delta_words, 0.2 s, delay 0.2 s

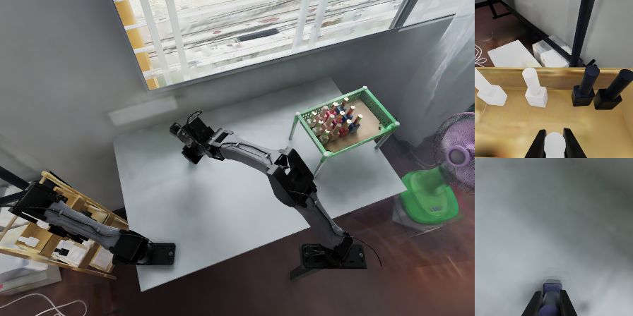R -185 880 504, -53 78 33, 52 -1 85, 17. L -724 1063 300, -82 50 28, 32 0 95, 17. Camera 962, -1 88 47, 100 1 0

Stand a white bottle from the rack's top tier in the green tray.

R right 44 up 85 away 9 tipaway 2 cw 5 tipleft 2 close 14 L right 3 up 79 away 6 tipaway 4 cw 3 tipleft 10 close 15
